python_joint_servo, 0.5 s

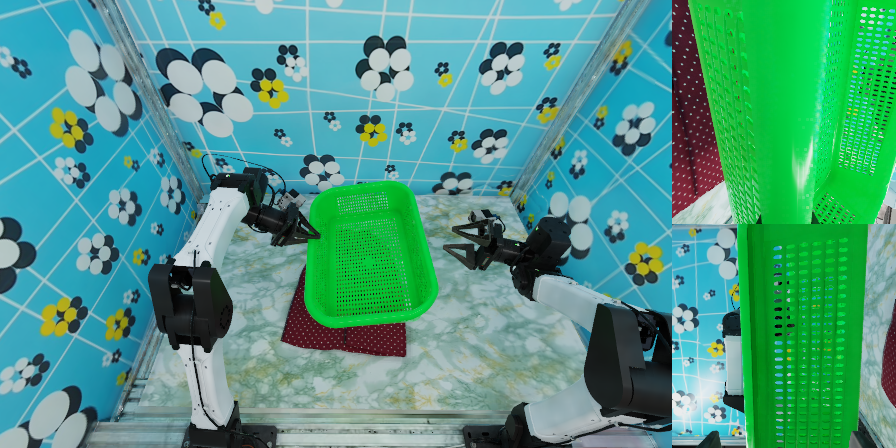R joints -9 94 50 41 -84 88, 372 -199 245, 28 96 3, -2 4 -100, 64. L joints -5 118 115 -83 59 -6, 392 129 230, -4 -85 -52, 1 -52 85, 16. Camera -46 66 797, 64 1 -76, 0 -100 -1
right.servo_j([-0.156, 1.646, 0.873, 0.715, -1.471, 1.533])
right.gripper.move(0.064)
left.servo_j([-0.085, 2.053, 1.999, -1.450, 1.034, -0.106])
left.gripper.move(0.016)

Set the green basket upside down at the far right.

left.servo_j([-0.083, 2.038, 1.989, -1.442, 1.083, -0.107])
left.gripper.move(0.000)
